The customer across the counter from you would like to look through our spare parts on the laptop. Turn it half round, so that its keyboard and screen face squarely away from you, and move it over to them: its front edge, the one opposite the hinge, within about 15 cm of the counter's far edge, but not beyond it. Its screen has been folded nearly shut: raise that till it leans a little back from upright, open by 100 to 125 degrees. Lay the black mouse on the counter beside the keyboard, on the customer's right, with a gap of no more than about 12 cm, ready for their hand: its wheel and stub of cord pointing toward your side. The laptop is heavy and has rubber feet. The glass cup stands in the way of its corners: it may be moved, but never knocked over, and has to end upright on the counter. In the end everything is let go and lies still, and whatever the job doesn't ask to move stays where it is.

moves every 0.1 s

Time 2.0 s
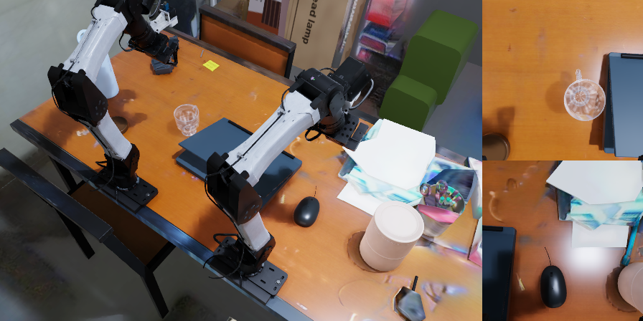C551 R556676410532587537579497439095 L444679492526590536581500441094

R498511499498499501500 L502507499497497500500
R497522498495499503500 L504515499495494500500
R494541496492498505500 L507528498490489501500
R493550496490497506500 L510536498487485501500
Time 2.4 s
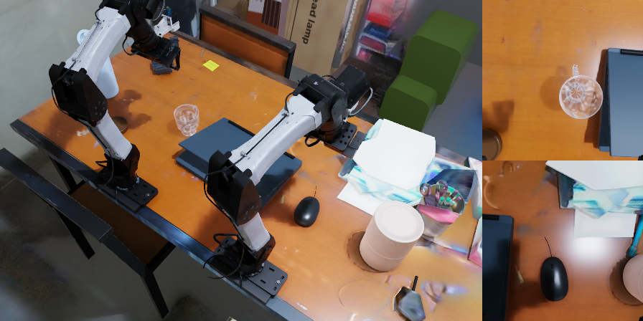C551 R556683409528590533579498439095 L445683491525591533583497444094

R491557495489496506500 L512543499485479501500
R492558496488495506500 L512547499484476502500
R493560496488495506500 L513549499485473503500
R494560497489495506500 L513549500485472504500
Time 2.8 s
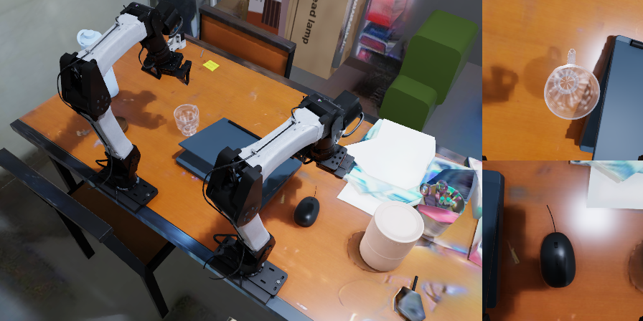C551 R551706406515597519582498443095 L450700490516597518593492463094

R495562498488495506500 L512549500486471505500
R495565498488495507500 L512548500486470506500
R495562498488495507500 L510544499488472506500
R495559497489495507500 L509540498490474506500
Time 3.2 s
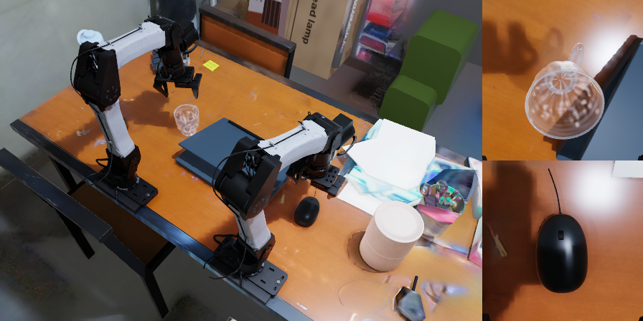C551 R548727404504600505584499446095 L454715490507600506599494488094

R496548499491495505500 L506532497492478506500
R496539499493496504500 L504526497493482506500
R498522500496497502500 L501516497496488505500
R498511499498498501500 L498509497497492504500
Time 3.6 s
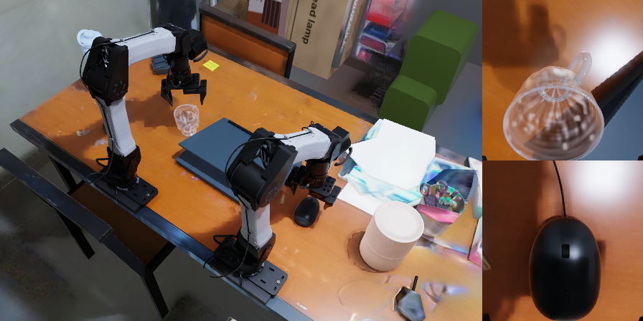C551 R548738404500600499586499448095 L457722490503600502600497503094

R498504499 L496504496498495503500
R496503497498498501500 L496502496498497503500
R495503496498498502500 L495502495498498503500
R494503495497498502500 L495502495498498503500
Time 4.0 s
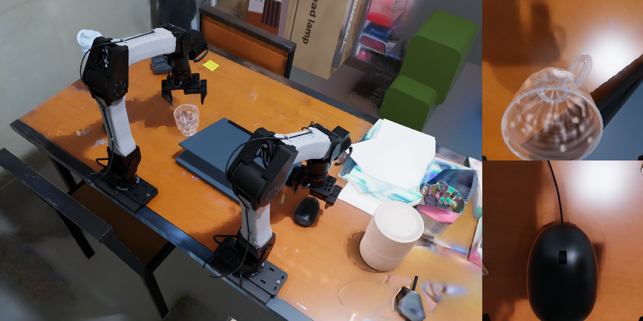C551 R548738405501600500586499449095 L457723491503600502600497506094

R495503496498498502500 L495502495498499503500
R495502496498499502500 L496502495497500503500
R496501497 L497502495498500503500
R497501497 L498501497
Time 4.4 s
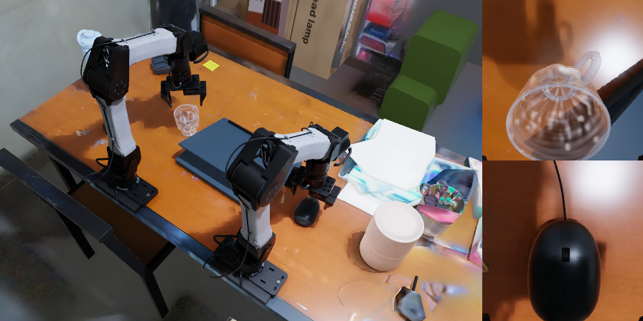C551 R548738404501600499586499450095 L457723489501600501600499507094

R498501498
R498501499
R499500499
hold
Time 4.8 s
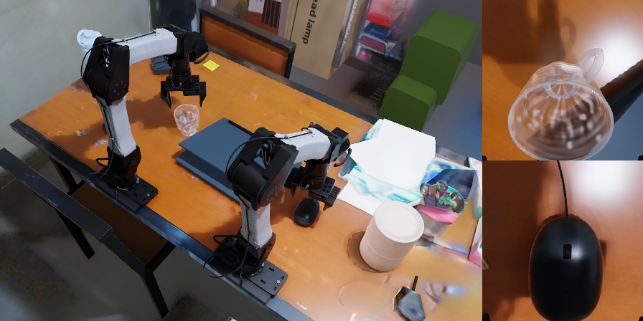C551 R547739404500600498586499450095 L456723489500600500600500507094

hold
hold
hold
R501508499 L499508501
R502517497 L498517502
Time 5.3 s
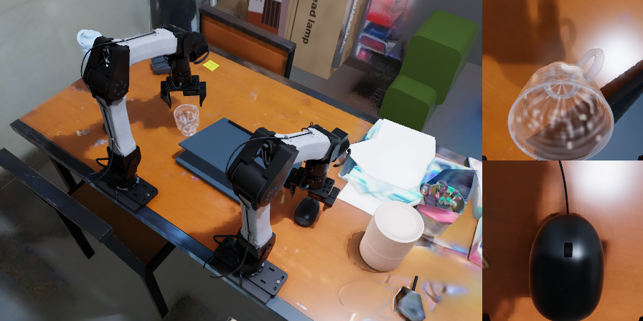C551 R547739403499600498586499450095 L456723489500600500600500507094

R502525498 L498526502
R505528502 L500529503
R508525506503501497500 L502527505
R510522507504501496500 L503524507502501497500
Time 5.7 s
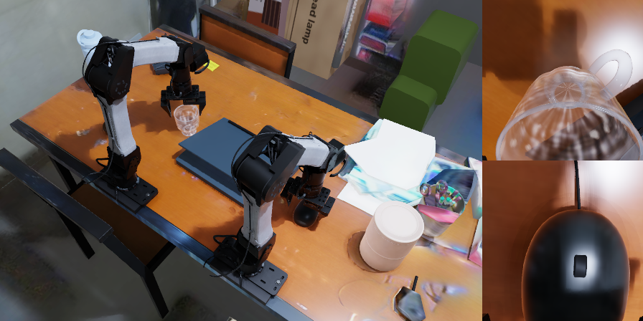C551 R545748401496600495587500450095 L455733487498600498600502507094

R510514508504501496500 L504515507503501497500
R510506507504501496500 L504508507503501497500
R509501507503501497500 L503503506502501498500
R507500505503501498500 L502502504
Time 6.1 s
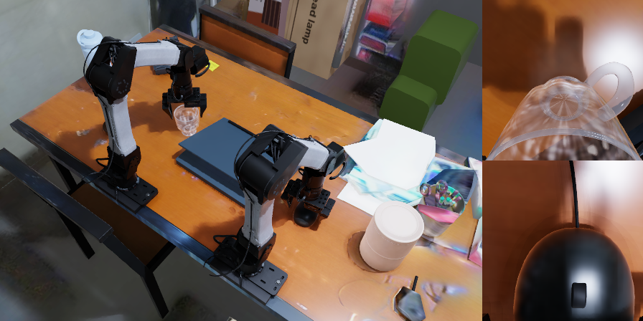C551 R546751402498600496587500450095 L456735489499600500600501507094

R506500504502501498500 L501502503
R506500504502501498500 L501501503
R505500503 L501501502
R504500502
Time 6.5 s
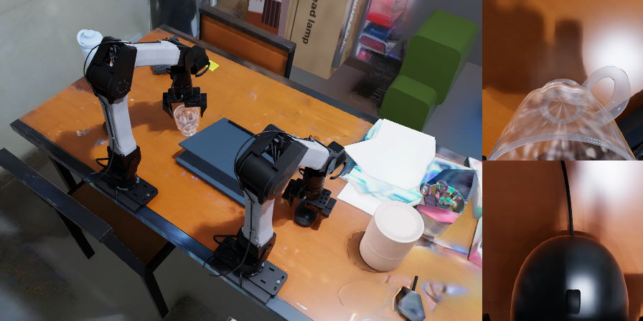C551 R547751403499600497587499450095 L456735489500600500600500506094

R502500501
hold
hold
hold
hold
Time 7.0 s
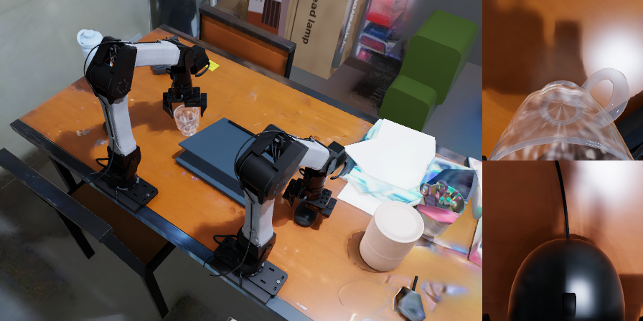C551 R547751403500600498586499450095 L456735489500600500600500506094

R500499500500500500460 L500500499500499499474
R500499500500500500460 L500500499500499499474
R500499500500500500478 L500499499500499499486
R500499500500500500489 L500499499500500499490
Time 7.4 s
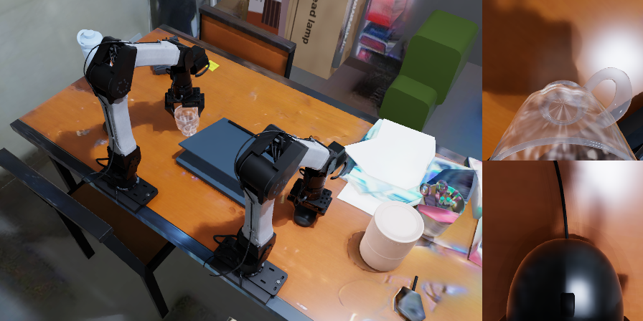C551 R547751403500600498586499450066 L456736489500600500600500506080

R500499500500500500489 L501499499500500499490
R500499500500500500489 L500499499500500500490
R499490500 L500496500
R499481500500499500490 L499493500
R498464500500498500490 L498489501
R498450500501497499490 L497484502
R490437501501493499490 L492481503500502500490
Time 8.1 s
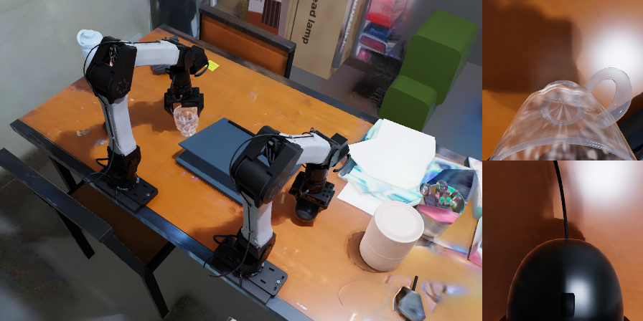C551 R548744404500600498587499450066 L455736489500600499600500507080

R479432499500490501490 L489479506501504499490
R460438501498483502490 L485480509502506499490
R445446503496478503490 L482481511503508498490
R432462505495473504490 L479483512504510498490
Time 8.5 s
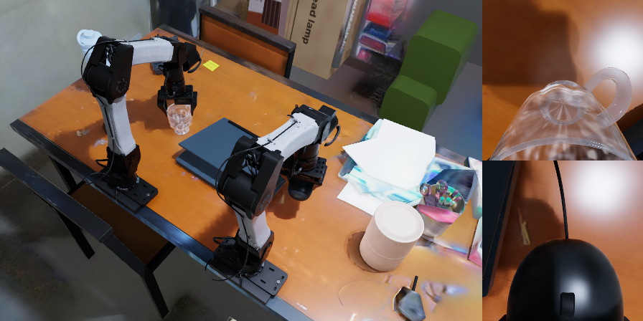C551 R538723409503600501595498468066 L449734491499600497600501504080

R428474506495472503490 L477484512504511498490
R427484504496471502490 L475487511503513499490
R427488503498470501490 L472489510502514500490
R429491499500469500490 L470491508502515500490
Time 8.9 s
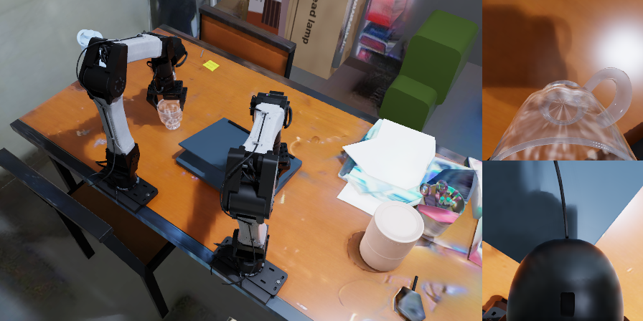C551 R514719413501600498600499506066 L440732495500600499600500496080

R430494497501467500490 L470491508502515500490
R431498493501465500490 L471491508502515500490
R432503489500464500490 L474490509502515500490
R434510488500463500490 L476490509502514500490
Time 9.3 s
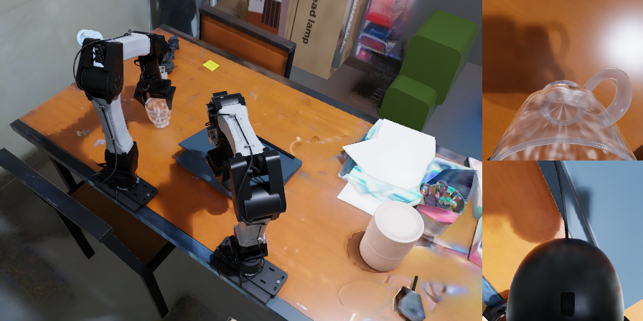C551 R493718412502600499590499543066 L431733497501600498599499487080

R435518489500463500490 L477490509502514500490
R442534492500467500490 L480492509503513500490
R448547494501469501490 L483494509503512500490
R463556499502477502490 L489498508503511500490
